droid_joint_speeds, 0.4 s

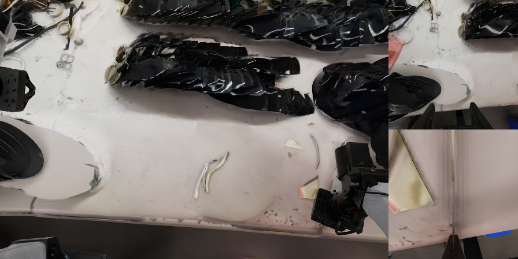R joints 3 80 38 -53 -1 18, 176 -288 22, -9 2 -100, -25 -97 1, 2. L joints 12 78 98 -83 6 12, 281 342 307, 46 -1 -89, -2 -100 0, 45. Camera 10 -5 858, 39 5 -92, 12 -99 0

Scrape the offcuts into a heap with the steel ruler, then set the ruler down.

[0.39, 0.26, 0.26, 0.02, -0.07, 0.62, 1.00, 0.00, 0.00, 0.00, 0.00, 0.00, 0.00, 0.52]
